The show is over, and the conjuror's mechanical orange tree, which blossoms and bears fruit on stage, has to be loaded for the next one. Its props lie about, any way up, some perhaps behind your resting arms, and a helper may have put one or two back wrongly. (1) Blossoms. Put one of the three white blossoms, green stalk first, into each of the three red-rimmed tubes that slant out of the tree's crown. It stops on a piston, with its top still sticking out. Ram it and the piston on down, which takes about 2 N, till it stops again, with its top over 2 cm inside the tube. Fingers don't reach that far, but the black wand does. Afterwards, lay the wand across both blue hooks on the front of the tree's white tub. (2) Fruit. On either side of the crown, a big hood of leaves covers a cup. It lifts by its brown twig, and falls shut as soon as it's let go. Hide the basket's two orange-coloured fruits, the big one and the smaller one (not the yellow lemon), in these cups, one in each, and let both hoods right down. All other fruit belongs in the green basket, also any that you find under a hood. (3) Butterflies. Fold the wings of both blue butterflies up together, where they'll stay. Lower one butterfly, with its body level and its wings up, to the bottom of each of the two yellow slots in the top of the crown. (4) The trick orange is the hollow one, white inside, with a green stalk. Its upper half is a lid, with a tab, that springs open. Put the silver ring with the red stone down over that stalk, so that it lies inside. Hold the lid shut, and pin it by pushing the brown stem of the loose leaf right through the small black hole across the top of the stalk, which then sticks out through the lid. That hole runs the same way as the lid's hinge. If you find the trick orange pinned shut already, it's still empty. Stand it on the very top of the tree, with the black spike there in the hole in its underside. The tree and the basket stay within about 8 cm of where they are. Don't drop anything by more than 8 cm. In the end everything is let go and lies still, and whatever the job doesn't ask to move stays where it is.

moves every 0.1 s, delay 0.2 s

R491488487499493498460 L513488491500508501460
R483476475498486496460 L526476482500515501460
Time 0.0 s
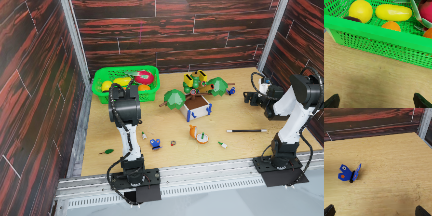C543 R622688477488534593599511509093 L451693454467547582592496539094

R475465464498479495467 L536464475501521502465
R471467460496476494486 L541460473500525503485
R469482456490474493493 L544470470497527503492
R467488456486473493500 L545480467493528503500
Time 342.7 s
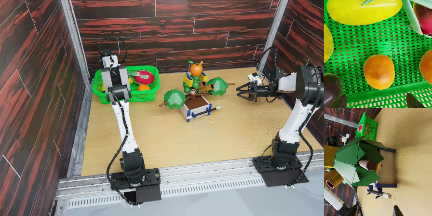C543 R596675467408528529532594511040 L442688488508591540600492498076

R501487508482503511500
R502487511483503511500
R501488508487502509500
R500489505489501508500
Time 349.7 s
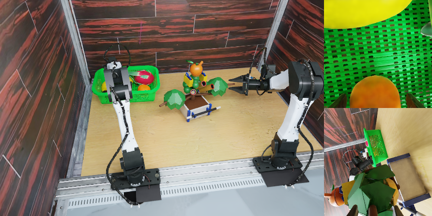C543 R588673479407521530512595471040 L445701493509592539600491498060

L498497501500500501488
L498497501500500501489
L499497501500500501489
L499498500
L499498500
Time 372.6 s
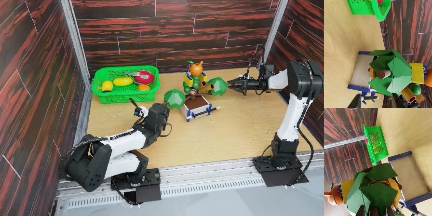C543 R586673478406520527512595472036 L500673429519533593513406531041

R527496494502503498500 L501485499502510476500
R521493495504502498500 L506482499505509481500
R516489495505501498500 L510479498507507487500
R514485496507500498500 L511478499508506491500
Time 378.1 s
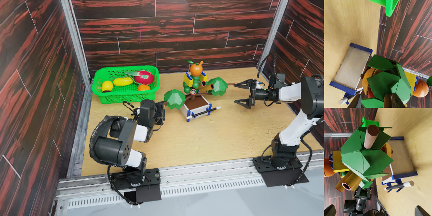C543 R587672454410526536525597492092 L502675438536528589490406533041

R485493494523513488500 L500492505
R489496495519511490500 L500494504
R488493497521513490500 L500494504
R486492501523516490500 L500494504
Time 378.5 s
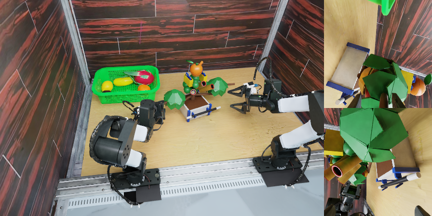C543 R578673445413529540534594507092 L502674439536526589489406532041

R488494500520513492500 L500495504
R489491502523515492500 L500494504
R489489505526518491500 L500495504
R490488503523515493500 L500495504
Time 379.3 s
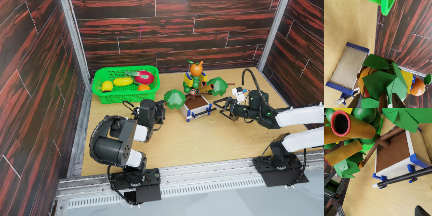C543 R561676434421531552552580531092 L502674439536526589489406532041

R488480511526519496500 L500495504
R489479509523516498500 L500494504
R484471512525516500500 L500494503
R478461515527517502500 L500496502
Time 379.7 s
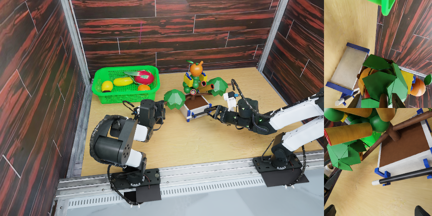C543 R553682428426534558563566541092 L502674439536526590489406532041

R478461513525515504500 L500498501
R477463513524515503500
R481464515523516503500
R478467512521514503500
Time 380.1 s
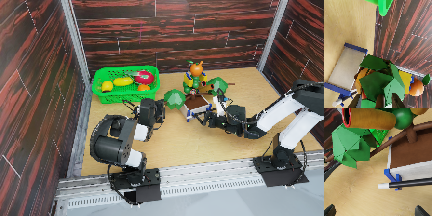C543 R543680428431527567569553549092 L502673439536525590489406531041

R490469512517513505500
R495471512515512505500
R496473512513512505500
R493475510512510504500
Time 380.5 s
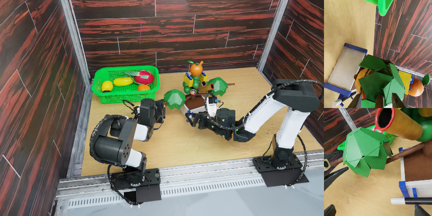C543 R535678428434519573573543554092 L502673439536525590489405531041

R494477509510510504500
R498479508509509504500
R500480508508509504500
R501482508508509504500
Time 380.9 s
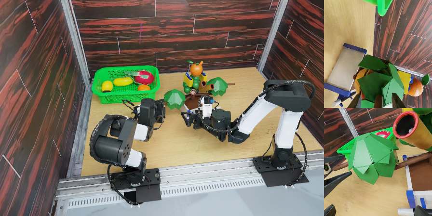C543 R530676429436515576575537555092 L502673440536525590489405531041

R500482508507509505500
R499482507507508505500
R502481507506508505500
R506481508505508506500
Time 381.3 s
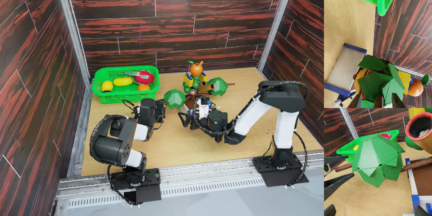C543 R527677429438513577576533556092 L502673440536525590489405531041

R508482508504507506500
R509484508503507506500
R508485508503507506500
R508485508503507506500
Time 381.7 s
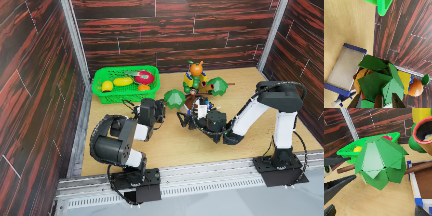C543 R526676429438511578576531556092 L502673440536525590489405530040

R508485508503507506500
R508484508503507506500
R508484508503507507500
R508484508502507507500
R508484508502507507500
R508485508502507506500
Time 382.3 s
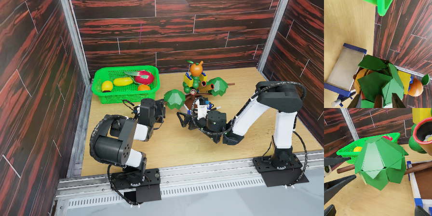C543 R526676429438511578576531556092 L502673440536525590489405530040

R508485508502507506500
R508485508502507506500
R508485508502507506500
R508485508502507506500
R508485507502506506500
R506488505502504505500
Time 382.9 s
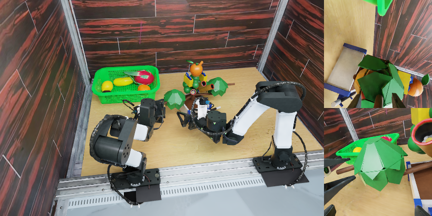C543 R527675429440510579577532555092 L502673440536525590489405530040

R504491503502503504500
R503493502501502502500
R503495502
R502496501
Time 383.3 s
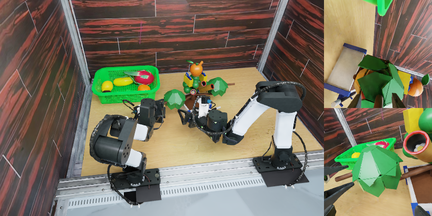C543 R528673430442507581578534553092 L502673440536525590489405530040

R501497501
R501497501
R501497501
R501497501
R501497501
R501497501
R501497501
R501497501
R501497501
R501498501
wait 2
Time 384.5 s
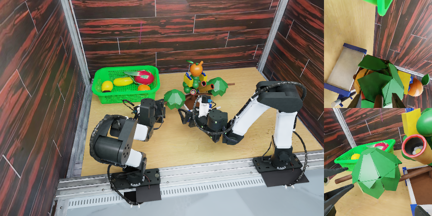C543 R528672430442506581578534553092 L502673440536525590489405530040

hold
L500500500500500500472
L500500500500500500472
L500500500500500500485
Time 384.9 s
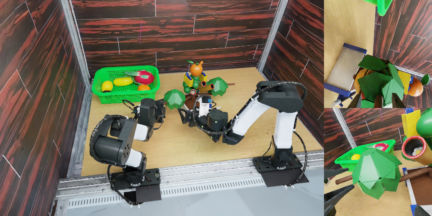C543 R528672430442506581578534553092 L502673440536525590489405530028

hold
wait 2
L500493500493500498500
L500486500486500495500
L499480501481500492500
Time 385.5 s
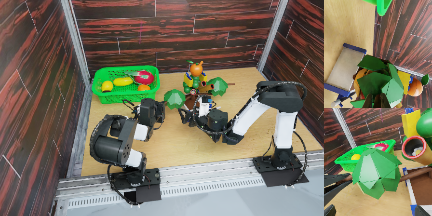C543 R528672430442506581578534553092 L502673440536526590489406531013

L498483500476500491500
L496494500472501491500
L496499499470502490500
L495499501470502490500
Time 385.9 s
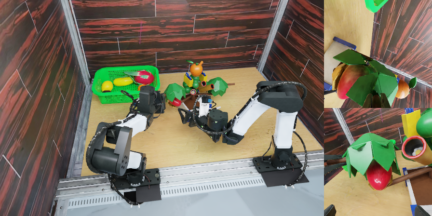C543 R528672430442506581578534553092 L502661443537535586481412544013

L495498503471501489500
L494498505472501489500
L494497507473501489500
L494498505478501490500
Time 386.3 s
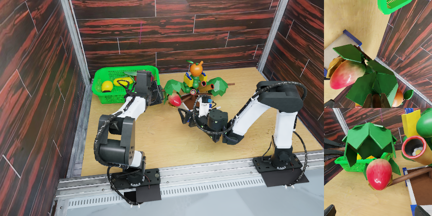C543 R528672430442506581578534553092 L500658447543552574473429566013

L495500503483500492500
L496502501487500494500
L495501502488499495500
L495501503488499495500
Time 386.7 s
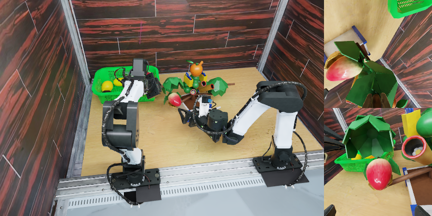C543 R528672430442506581578534553092 L498656450547561563469444577014

L495501501490499496500
L496501499493499497500
L496501499496499498500
L496501499497499498500
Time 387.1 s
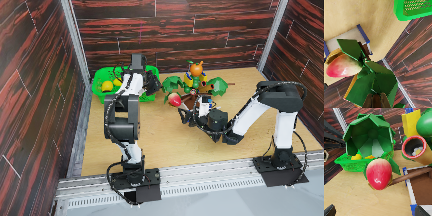C543 R528672430442506581578534553092 L498656451550565558468452582014

L496501499498498498500
L496501499498498498500
L496501499
L496501499
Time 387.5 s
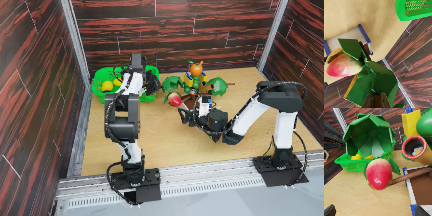C543 R528672430442506581578534553092 L498656451550565557468453582014

L496501499
L496501499
L496501499
L497501499
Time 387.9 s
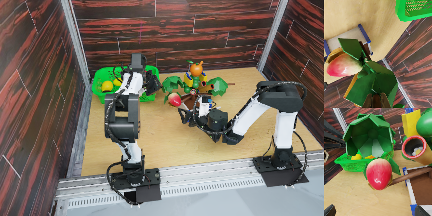C543 R528672430442506581578534553092 L498656451550565557467453582014

L498501499
L498501500
L498501500
L498501500
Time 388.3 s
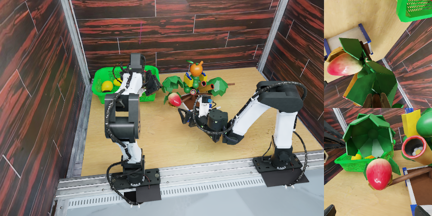C543 R528672430442506581578534553092 L497656451551565557466454582013

L498501500
L498501500
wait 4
R493500508501504495487
R486501516502509489487
R480500524503512485493
R479506529503514481500
R486516528502512481495
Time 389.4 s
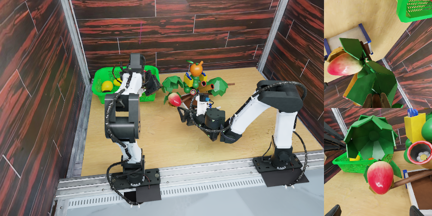C543 R523668433446506584581531549079 L497656451551565557466455582013

R491520525501509483495
R494519523500506488500
R493515523500504492500
R491511522500502495500
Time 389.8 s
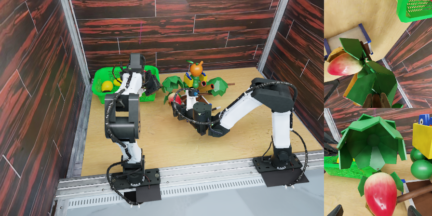C543 R519671441456511589589518542075 L497656451551565557466455582013

R490510520500500496500
R490510515
R490510512
R490509510
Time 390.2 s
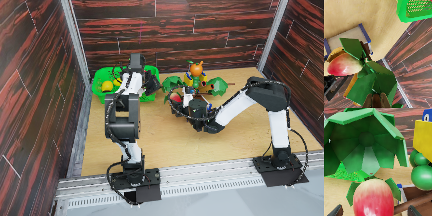C543 R518672447459512590591515540075 L497656451551565557466455582013

R490509510
R492508507
R493509507
R493509508
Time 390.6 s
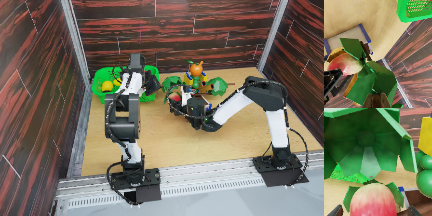C543 R517673450458513590590515540075 L497656451551565557466455582013

R492509510
R493508509
R494507505
R495506503
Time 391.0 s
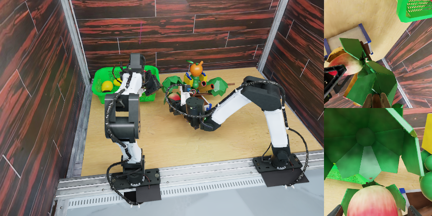C543 R516674452458513590590514540075 L497656451551565557466455582013

R495506502
R495506502
R495506503
R495506503
R495506503
R495506503
R495506502
R497505502
R499502501
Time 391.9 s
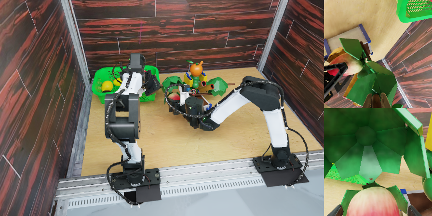C543 R515675452458513590590514541075 L497656451551565557466455582013

R499501501
hold
hold
hold
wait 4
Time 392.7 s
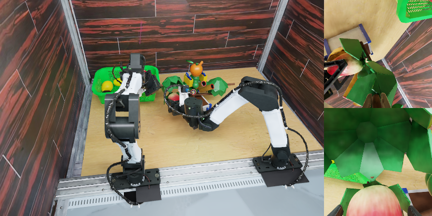C543 R514676452458514589590514541075 L497656451551565557466455582013

hold
hold
R500499500500501501472
R500499500500501501472
R500499500500500501487
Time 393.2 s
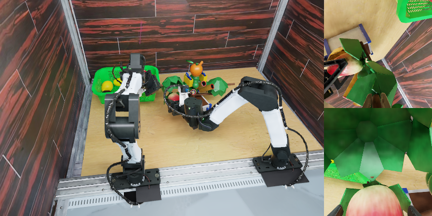C543 R514676452458514589590514541061 L497656451551565557466455582013

R501499500500500501492
R501499500500500501492
R501500500500501501492
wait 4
R501493497
R502487494
R504485485
R508482478
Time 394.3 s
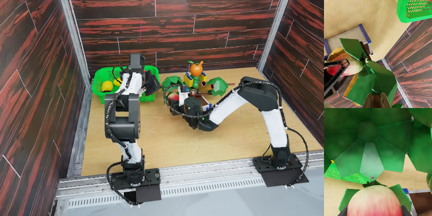C543 R514676452458514590590514540056 L497656451551565557466455582013

R510480469
R514481465
R517485464
R519489467
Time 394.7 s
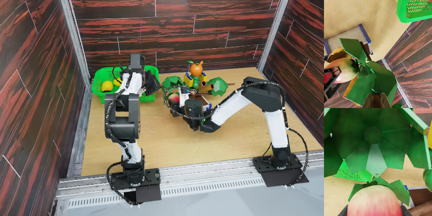C543 R515672445457513589590513541056 L497656451551565557466455582013

R519491471
R518491476
R516491480
R515492483
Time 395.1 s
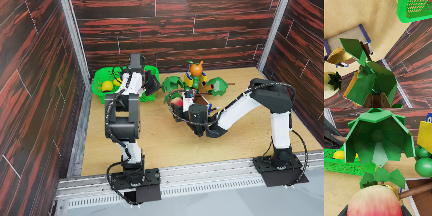C543 R518671436457513589590513541056 L497656451551565557466455582013

R513494485
R513495486
R512495487
R512495487
